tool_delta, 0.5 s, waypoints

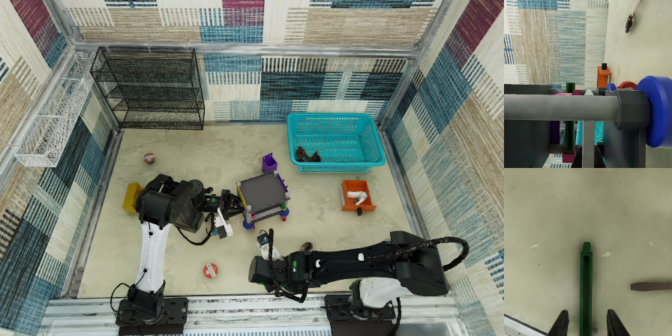R 72 928 271, -19 90 39, 89 -1 45, 31. L -2 902 471, 100 1 -7, -1 100 -3, 5. Camera 982, 1 82 57, 100 -1 0

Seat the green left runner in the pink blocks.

R503498520499458501501 L500500500500500500495
